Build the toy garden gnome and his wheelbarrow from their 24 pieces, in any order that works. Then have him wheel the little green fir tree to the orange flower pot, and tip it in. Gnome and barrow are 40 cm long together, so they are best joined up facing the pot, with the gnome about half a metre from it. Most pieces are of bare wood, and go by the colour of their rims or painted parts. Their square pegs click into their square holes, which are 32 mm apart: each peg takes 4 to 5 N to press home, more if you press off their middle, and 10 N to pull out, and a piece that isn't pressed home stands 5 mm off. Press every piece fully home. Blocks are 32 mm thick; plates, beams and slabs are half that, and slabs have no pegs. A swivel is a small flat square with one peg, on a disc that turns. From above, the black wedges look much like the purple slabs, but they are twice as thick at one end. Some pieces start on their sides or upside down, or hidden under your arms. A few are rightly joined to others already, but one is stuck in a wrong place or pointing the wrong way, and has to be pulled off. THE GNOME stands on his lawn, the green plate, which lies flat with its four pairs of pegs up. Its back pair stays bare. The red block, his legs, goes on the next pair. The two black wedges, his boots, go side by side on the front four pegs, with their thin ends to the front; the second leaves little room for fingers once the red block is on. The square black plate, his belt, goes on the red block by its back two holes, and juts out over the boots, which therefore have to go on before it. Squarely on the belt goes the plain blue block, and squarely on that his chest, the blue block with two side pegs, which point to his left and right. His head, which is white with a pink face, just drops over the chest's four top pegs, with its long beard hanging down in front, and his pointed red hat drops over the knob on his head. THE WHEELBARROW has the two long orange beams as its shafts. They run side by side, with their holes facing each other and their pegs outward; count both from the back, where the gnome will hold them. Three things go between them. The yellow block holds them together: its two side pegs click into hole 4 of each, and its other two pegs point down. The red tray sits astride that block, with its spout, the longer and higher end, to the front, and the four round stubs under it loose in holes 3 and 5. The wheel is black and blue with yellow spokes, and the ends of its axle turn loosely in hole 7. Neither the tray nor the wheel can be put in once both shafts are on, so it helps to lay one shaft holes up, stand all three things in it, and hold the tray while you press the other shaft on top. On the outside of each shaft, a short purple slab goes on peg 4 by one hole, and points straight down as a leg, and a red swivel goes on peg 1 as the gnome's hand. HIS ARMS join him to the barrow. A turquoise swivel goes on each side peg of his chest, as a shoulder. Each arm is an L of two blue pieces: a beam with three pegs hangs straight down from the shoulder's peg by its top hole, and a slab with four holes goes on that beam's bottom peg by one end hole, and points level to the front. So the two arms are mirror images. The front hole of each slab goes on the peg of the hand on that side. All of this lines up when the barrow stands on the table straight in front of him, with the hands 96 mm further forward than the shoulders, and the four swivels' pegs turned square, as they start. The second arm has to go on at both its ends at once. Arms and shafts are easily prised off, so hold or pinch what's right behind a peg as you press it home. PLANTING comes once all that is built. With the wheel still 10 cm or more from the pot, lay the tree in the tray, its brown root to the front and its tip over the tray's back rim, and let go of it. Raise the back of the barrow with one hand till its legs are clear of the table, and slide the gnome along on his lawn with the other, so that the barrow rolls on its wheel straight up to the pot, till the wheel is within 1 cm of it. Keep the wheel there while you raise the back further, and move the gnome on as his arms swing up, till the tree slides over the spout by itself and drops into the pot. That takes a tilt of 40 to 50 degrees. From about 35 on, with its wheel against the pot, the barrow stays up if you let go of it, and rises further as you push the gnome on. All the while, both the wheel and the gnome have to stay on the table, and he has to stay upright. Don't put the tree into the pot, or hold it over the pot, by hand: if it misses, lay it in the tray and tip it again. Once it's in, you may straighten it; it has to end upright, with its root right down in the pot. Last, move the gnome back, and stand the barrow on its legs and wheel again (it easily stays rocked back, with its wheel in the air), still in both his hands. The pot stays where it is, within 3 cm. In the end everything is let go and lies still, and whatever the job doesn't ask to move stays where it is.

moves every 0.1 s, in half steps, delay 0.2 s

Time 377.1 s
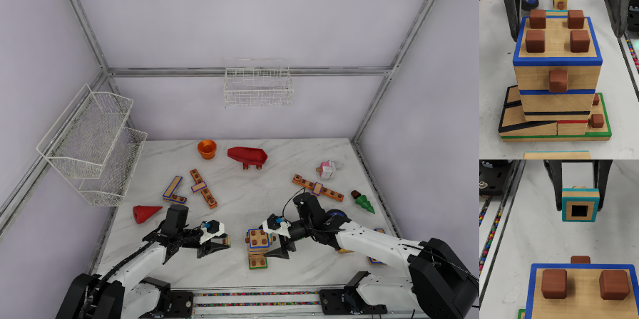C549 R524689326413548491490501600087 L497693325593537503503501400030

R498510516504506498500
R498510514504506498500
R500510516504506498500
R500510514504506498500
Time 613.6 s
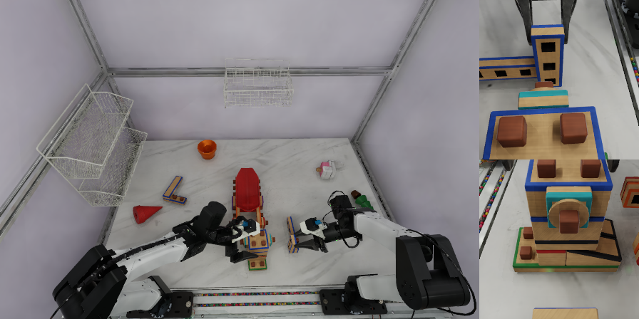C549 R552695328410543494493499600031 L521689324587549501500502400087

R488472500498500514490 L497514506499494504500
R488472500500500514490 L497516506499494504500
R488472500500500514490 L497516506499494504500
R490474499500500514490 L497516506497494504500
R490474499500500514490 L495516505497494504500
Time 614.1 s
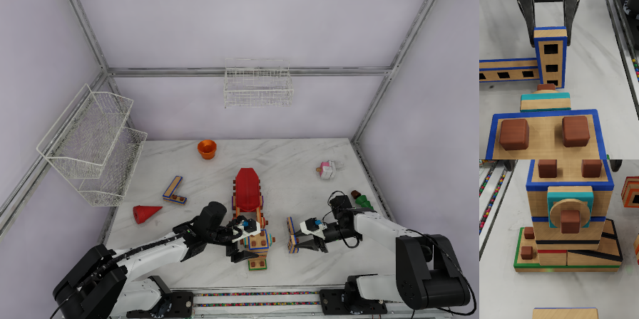C549 R552695328410543494493499600031 L521689324588548502500502400087

R488474500500500514490 L497516504497494504500
R488474500500500514490 L495516505497494504500
R490474499500500514490 L497516504497494504500
R490474497500498514490 L497516504497494504500
R490474497500498514490 L495516507497494504500
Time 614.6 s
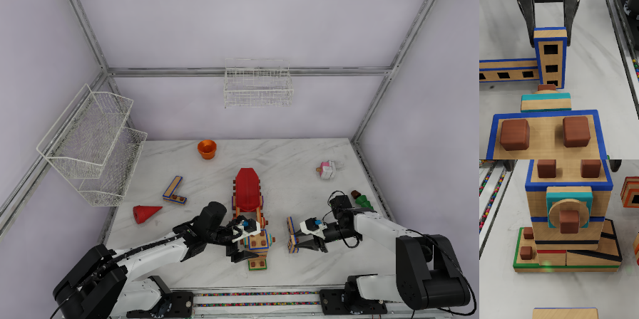C549 R552695328410543494493499600031 L521689324588548502501502400087

R490474499498500514490 L495516505499494504500
R490474497498500514490 L495516505497496504500
R490474497498500514490 L497516504497496504500
R490474497498500514490 L497514506499496504500
R490474497500500514490 L497514504499496504500
R490474497498500514490 L497514506499494504500
R490476497500500514490 L497514506499494504500
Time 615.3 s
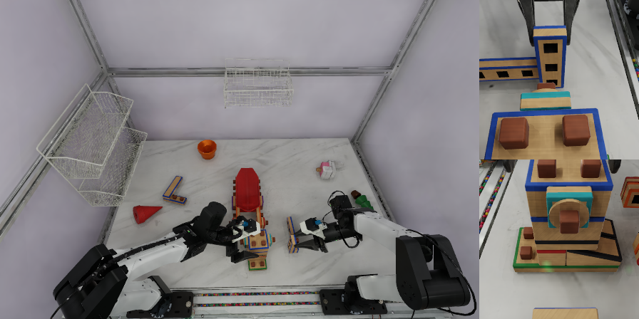C549 R552695328410542494493499600031 L521689324588548502501502400087

R490478499498500512490 L497514506499494504500
R492478499498500512490 L497514506499496504500
R492478499500500512490 L497514504497496504500
R492478499500498512490 L497514504497496504500
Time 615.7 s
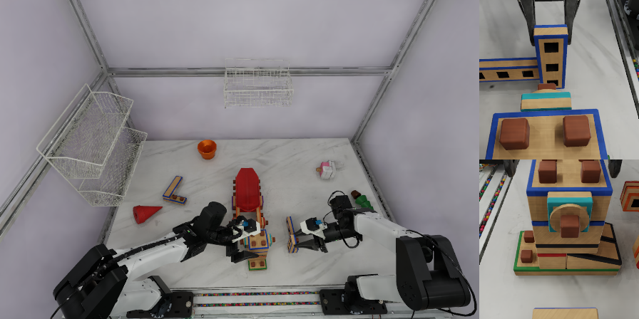C549 R552694328409541494493499600031 L521689324588548502501502400087

R492480499499498510490 L497514504497494504500
R492480499499500510490 L497514504499496504500
R492480499499500510490 L497514506499496504500
R492480501499500510490 L497514506499496504500
R492480499499500510490 L497514506497494504500
R492480499499500510490 L497514506497494504500
R492480501499500510490 L497514506499494504500
R492480501499500510490 L497514506499496504500
R492480501499500510490 L497514506499496504500
R492480501499500510490 L497514504499496504500
R492480501499500510490 L497512504499494504500
R492482501499498510490 L497512504497494504500
R494484501501498508490 L497512506499494504500
R496490501 L497512506499496504500
R498492502 L497512506499496504500
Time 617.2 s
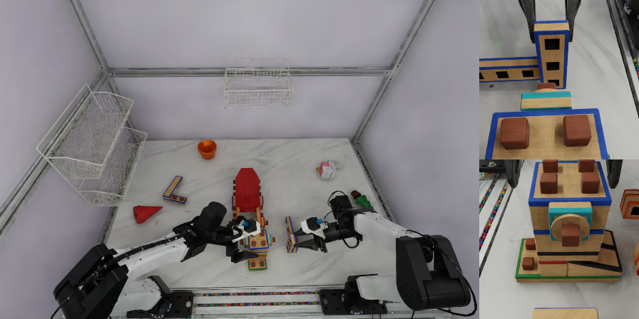C549 R551692328408538494493499600031 L521689324588548502501502400087

R498494502 L497512504499496504500
R498494502 L495514505499494504500
R498494502 L497512504499494504500
R498494502 L497512504499496504500
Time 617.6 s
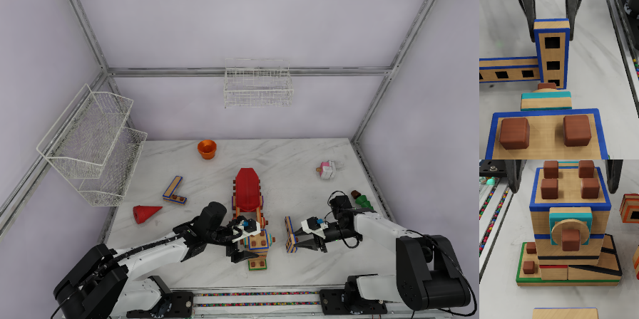C549 R551692328407537494493500600031 L521689325588548502501502400087

R498496502 L497512506499496504500
R498496502 L497512506499496504500
R498494502 L497512504499496504500
R498496502 L497512506499496504500
R498494502 L497512506497494504500
R498496502 L497512506499494504500
R500496502 L497512506499496504500
R500496502 L497512506499496504500
R498494502 L497512506499496504500
R498496502 L497512504497496504500
R500496502 L497512504499496504500
R500496502 L497512504499496504500
R498494502 L497512506499496504500
R498496502 L497512506499494504500
R500496502 L497512506497496504500
R500494502 L497512506499496504500
R500496502 L497512506499496504500
R498496502 L497512504499496504500
R499496504 L497512504499496504500
R501496504 L497512504499496504500
R499496504 L497512504499496504500
R499496504 L497512504497496504500
R499496504 L497512506499496504500
R501494504 L497510504499496504500
R501496504 L497508504
R501496504 L497508504498496502460
R501496504 L496508502498496502460
R501496504 L496508502498496502460
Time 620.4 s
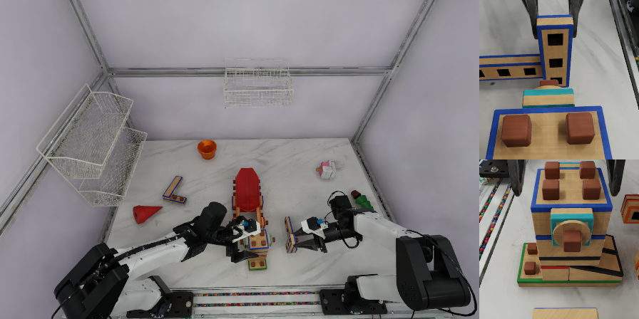C549 R551692328407537493493500600031 L521690325587549502502502400077

R501496504 L498508500498498502460
R501496504 L498508500498500502460
L498508500498500502460
L498508500
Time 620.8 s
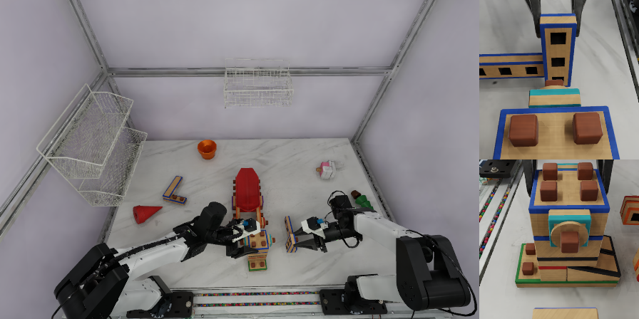C549 R550691328407537493493499600031 L521690325587549503503502400063

L498508498
L498508500
L498508498
L498508498
L498506498
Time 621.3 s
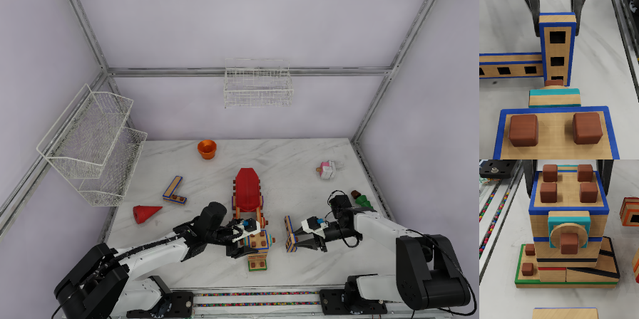C549 R550691328407536493492499600031 L521690325587549503503502400063

L498508498
L498508498
L498508498
L498508500
L498508500
L498506498
L498508498
L498508498
L498508498
L498508498
L498506498
L498506498
L498506498
L498508498
L498508498
L499506496
L499506496
L498508496
L498506498
R486500500 L498506498
R476500499 L498508498
R470500500 L498508498
R472502500 L498506498
R476504505500506500490 L498508498
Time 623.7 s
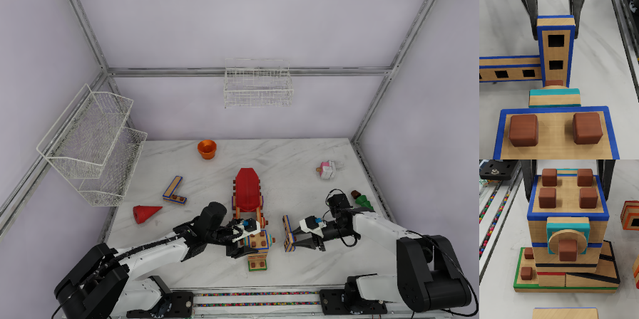C549 R548691328407536492491498600031 L521690325587549503503502400063

R481504507500506498490 L498508498
R481504507502506498490 L498506498
R483506506502506498490 L498506498
R485508506503506496490 L498508498
